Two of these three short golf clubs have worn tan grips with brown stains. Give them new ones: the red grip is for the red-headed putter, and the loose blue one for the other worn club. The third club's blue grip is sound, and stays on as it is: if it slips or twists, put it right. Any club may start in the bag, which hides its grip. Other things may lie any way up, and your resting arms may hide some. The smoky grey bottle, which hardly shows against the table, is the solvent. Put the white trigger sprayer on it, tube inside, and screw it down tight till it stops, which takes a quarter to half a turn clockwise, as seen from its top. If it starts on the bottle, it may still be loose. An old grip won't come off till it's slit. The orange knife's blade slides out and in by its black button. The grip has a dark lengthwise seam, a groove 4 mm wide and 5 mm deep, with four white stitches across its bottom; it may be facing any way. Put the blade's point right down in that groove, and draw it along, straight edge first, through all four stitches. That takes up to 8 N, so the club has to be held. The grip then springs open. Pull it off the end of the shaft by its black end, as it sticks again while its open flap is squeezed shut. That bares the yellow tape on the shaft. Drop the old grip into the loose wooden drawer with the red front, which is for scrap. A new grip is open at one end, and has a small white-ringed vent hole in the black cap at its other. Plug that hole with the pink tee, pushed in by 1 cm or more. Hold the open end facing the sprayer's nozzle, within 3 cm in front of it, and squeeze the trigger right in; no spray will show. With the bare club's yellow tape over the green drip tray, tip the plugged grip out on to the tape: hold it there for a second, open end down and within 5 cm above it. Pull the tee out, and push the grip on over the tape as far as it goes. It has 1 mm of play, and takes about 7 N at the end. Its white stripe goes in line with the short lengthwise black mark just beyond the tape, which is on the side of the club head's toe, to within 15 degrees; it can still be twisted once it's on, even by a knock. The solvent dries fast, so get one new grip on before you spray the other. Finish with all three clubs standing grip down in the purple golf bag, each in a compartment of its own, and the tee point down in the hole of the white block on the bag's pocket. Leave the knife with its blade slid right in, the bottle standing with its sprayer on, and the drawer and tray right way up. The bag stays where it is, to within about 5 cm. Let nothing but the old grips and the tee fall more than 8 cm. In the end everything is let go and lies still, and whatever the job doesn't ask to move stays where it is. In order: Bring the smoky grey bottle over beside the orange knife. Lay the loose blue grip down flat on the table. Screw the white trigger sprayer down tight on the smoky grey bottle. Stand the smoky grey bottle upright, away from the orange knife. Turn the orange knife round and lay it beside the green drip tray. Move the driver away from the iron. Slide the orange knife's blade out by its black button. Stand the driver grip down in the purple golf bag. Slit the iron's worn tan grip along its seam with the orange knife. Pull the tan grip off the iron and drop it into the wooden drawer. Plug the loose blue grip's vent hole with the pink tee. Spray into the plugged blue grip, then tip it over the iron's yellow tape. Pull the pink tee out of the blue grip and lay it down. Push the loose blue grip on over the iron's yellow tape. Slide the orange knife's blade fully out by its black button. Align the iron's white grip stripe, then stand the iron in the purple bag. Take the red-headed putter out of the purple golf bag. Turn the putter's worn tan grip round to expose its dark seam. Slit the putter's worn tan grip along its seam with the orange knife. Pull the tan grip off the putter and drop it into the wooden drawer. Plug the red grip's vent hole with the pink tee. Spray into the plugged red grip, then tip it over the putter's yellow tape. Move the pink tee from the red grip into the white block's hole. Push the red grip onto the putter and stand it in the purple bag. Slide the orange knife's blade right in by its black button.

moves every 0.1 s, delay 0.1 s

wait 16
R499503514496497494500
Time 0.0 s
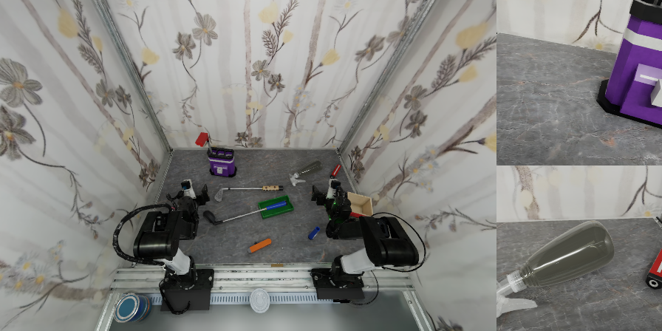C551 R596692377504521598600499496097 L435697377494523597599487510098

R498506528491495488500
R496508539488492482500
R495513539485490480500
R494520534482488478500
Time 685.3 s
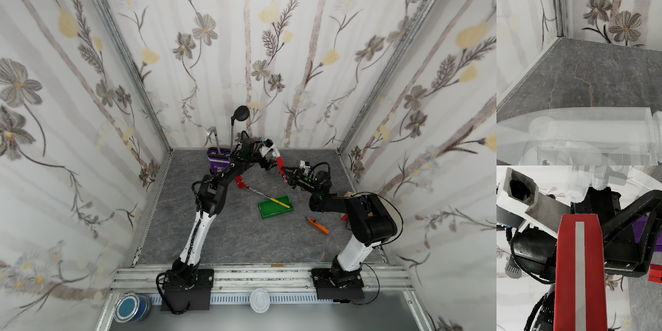C551 R541671388420500560500600500027 L539685420592526529530502405096

L505503499
L505503499
L504502499
L503502499
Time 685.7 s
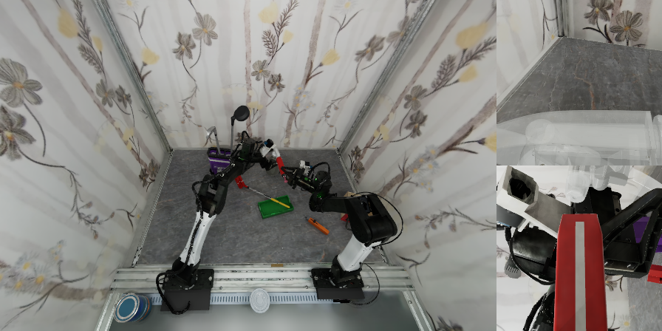C551 R541671388420500560500600500027 L540685419592527530531502405096

L501502500
L499502501
hold
L499502501499500500480
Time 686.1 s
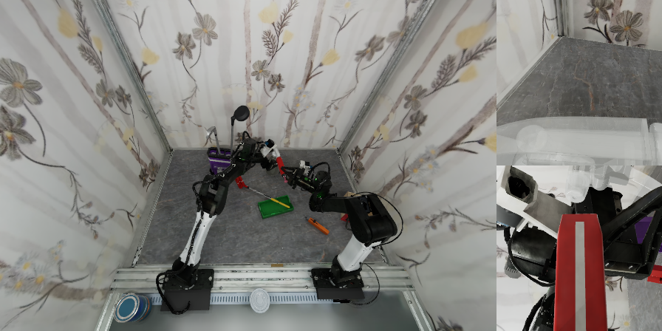C551 R541671388420500560500600500027 L541685419591527530531502405096

L499502501499500500480
L499501501499500500489
L500501500
hold
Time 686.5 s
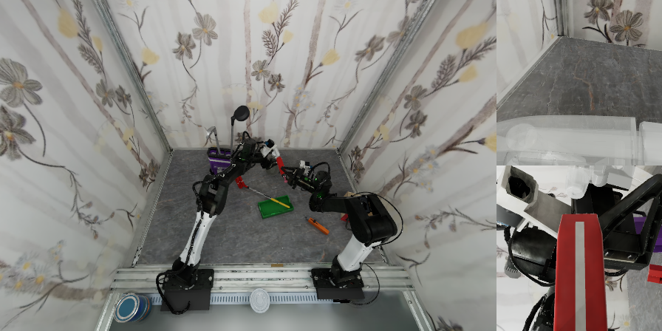C551 R541671388420500560500600500027 L541685419591527530531501405077

hold
L499501502499500500471
L499501503499500500471
L499502503499500500484
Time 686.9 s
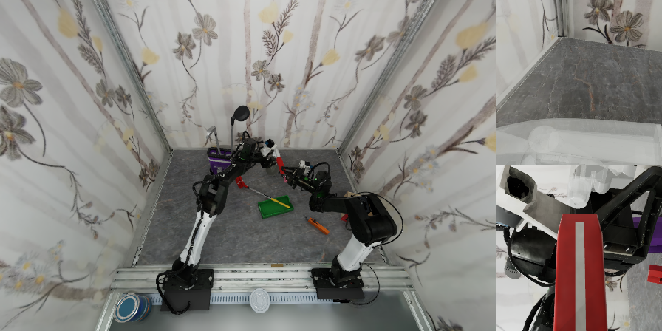C551 R541671388420500560500600500027 L541685420591527530531501405056

L498502503499500500493
L498502504499500500493
L498502504499500500493
L498501503
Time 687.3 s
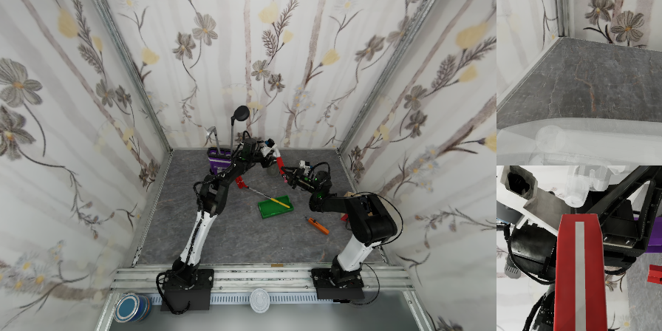C551 R541671388420500560500600500027 L541685420591527530531501405056

L498501501
L498501500
L499502500
L498502500
L498501500
L498502500
L499502500
L498502500
L498501500
L498502501
L498501500
L498502500
L498501500
L498501500
L498501500
L499502500
L499502499499500500540
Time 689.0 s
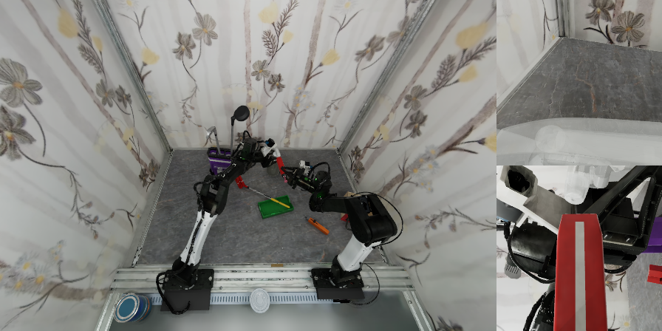C551 R541671388420500560500600500027 L541685420591527530531501405056

L499501497499500500540
L499502496499500500526
L499502495
L498500495
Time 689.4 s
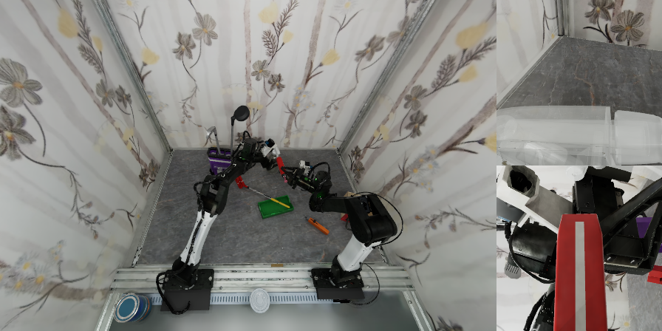C551 R541671388420500560500600500027 L541687420591528530531500405096

L498495495
R502500485 L485490491
R504501471 L471484487
R505501464 L466482485
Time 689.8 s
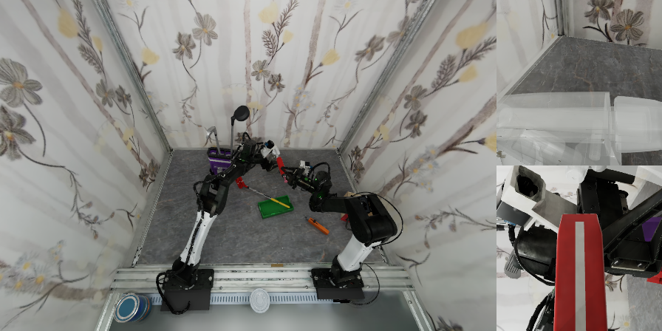C551 R542673385420501561500600499027 L540688418591528530531500405096

R507505462500498499490 L468477489
R507510465500495497490 L473469493504501498500
R507518466498493496490 L480467492506502498500
R506524463496489495490 L489469491506503498500
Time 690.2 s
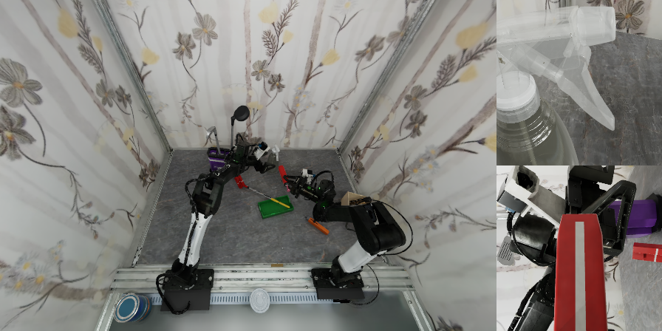C551 R544677375419505559502600495027 L531688416590530530533496406096

R507526461496487495490 L493472492506503498500
R506529458495486495490 L495475494505502498500
R503521466496488496490 L495477495505502498500
R502520464495487498490 L495476495505502498500
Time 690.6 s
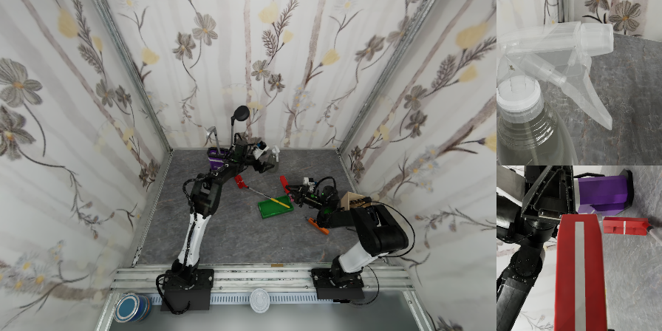C551 R546686367415511551507599489027 L531687416591530530532496405096

R503519460495486499490 L495476495505502498500
R505524454493485499490 L495476496505502498500
R503521458489486498490 L495476496505501498500
R501515464486487497490 L495476496505501498500
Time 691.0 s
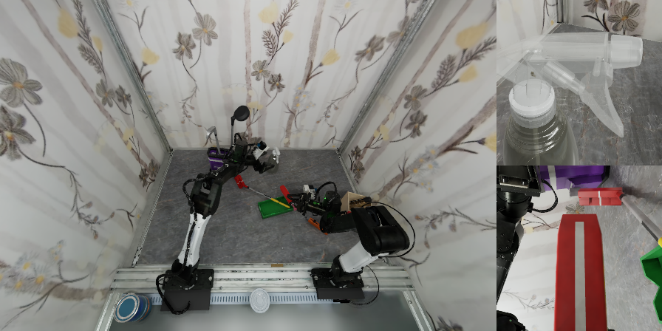C551 R548693358411516542509598483027 L531687415591530529532496405096

R499506471482489496490 L495476496505501498500
R498502476478491494490 L495476496505501498500
R497500482474494492490 L495476496505501498500
R497502482470495491490 L496477497505501498500
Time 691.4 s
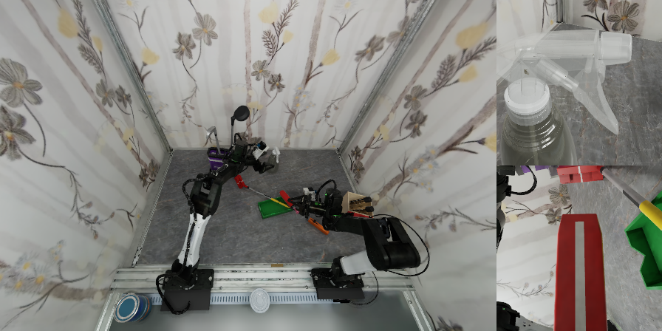C551 R548690356409525534516595473027 L530685415591530529532496405096

R497508485467497490490 L497482499505501499500
R496511486466498489490 L498492500503501500500
R496511486466498488490
R497512486466499488490 L500505500
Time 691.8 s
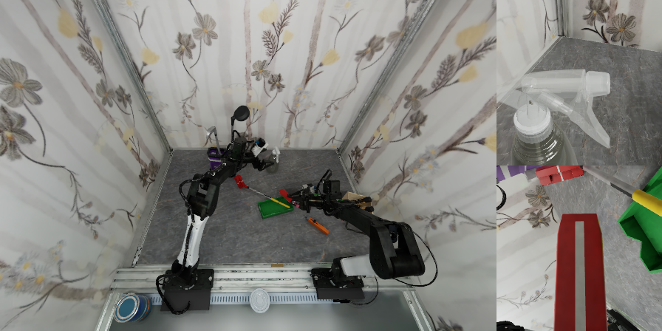C551 R547687358412541526525584452027 L529679414592527530531500405096

R498512485466499488490 L500505500
R498511484466499488490 L500505500
R497510486466499488490 L500505500
R497508487466499488490 L500505501
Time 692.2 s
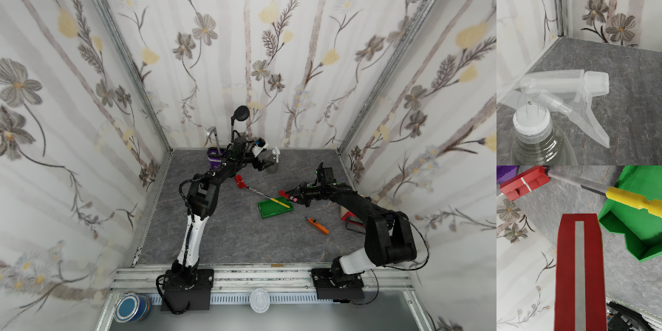C551 R546688361418555514533567433027 L529679414592527530531501405096

R497508487466499488490 L500505501
R497508486466499488490 L500505500
R499507481472500491490 L496503499
R501506476478500495490 L493502498
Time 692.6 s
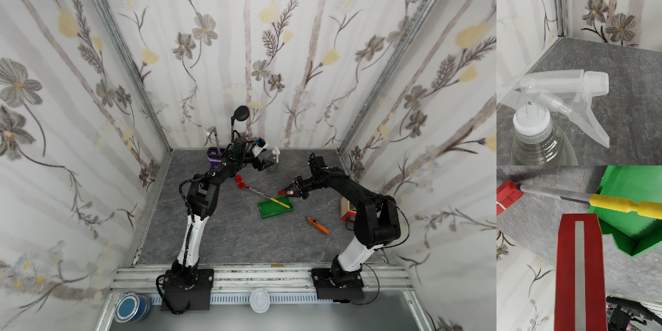C551 R544689366424565501540548422027 L529679414592527530531501405096

R503505474484501497490 L491502498
R502503477487500499490 L490499497
R501502481489500499490 L491497496
R500501482490500500490 L494498496
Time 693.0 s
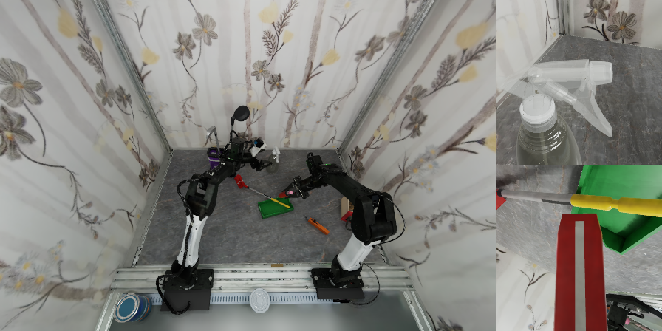C551 R544690363426567497541542419027 L526679414591527530531501405096

R500501483490500500490 L495499496
R500501483490500500490 L496500496
R500501483491500500490 L496502497
R499501484491500500490 L496501497
